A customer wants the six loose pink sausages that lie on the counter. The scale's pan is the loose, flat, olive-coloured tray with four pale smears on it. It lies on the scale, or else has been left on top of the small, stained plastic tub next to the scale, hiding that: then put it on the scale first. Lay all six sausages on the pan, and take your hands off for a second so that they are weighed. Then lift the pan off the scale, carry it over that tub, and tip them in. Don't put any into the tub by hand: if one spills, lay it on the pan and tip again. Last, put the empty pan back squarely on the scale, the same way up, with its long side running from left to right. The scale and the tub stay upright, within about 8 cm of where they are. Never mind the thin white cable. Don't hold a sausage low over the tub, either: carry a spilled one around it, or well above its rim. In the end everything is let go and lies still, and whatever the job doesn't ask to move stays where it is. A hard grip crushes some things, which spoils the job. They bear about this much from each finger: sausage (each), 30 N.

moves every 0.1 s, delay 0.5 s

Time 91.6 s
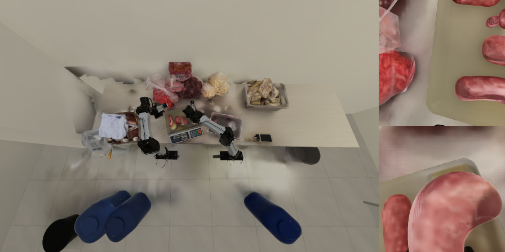C573 R500728361490579561599511503040 L442711355543582537539520410000

R496521515
R499522509
R504525505499499500500
R506522502498500499514
R505518499496499499513
R503514499497498499508
R504513499497499499500
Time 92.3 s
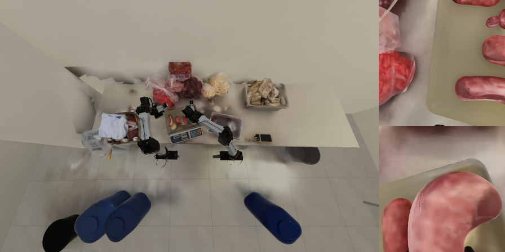C573 R498731363489578562599512503040 L442711355543582537539520410000

R503513499497498499500
R503513499497498499500
R502512498497498499500
R501509498497499500500
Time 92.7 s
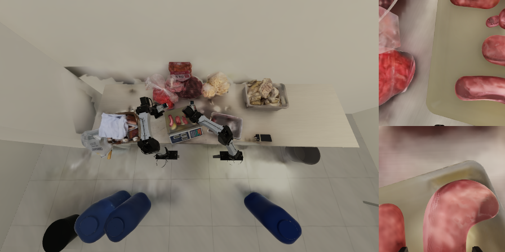C573 R499734365489577563599512502052 L442711355543582537539520410000

R504494494497499499500
R507481489497500497500
R502460491503496496500
R496438495511492496500
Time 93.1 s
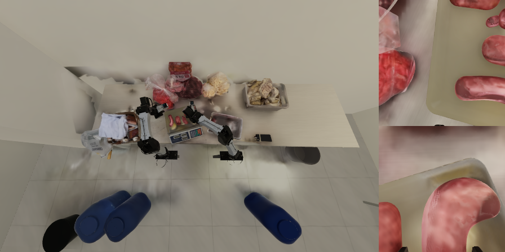C573 R499735365489577563599512503052 L442711355543582537539520410000

R485431490522483492500
R477430479531475488500
R478437462536470483500 L507503512497500499500
R481447454539469480500 L514506524494500498500
